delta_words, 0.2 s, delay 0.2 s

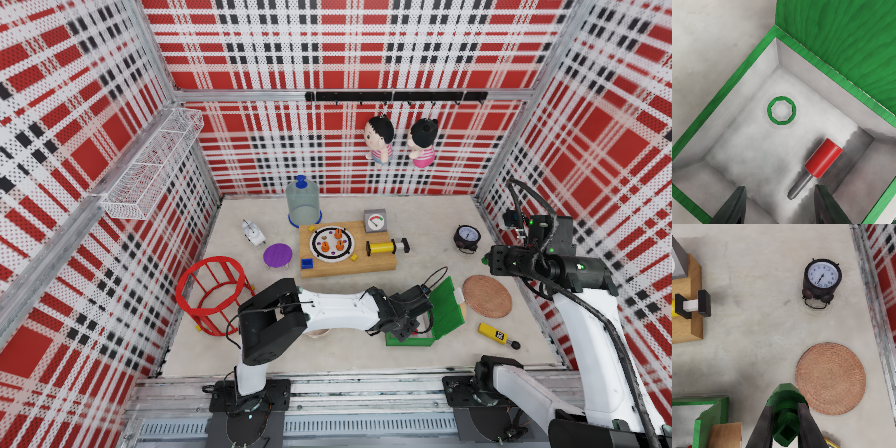R 409 579 399, 2 76 65, 100 1 -3, 17. L 195 769 313, 39 87 32, 62 1 -79, 45. Camera 837, 0 75 66, 100 -1 0

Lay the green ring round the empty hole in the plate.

R left 1 down 10 near 2 tipnear 1 ccw 1 close 14 L right 21 down 5 away 19 tipaway 3 ccw 6 tipright 3 close 1
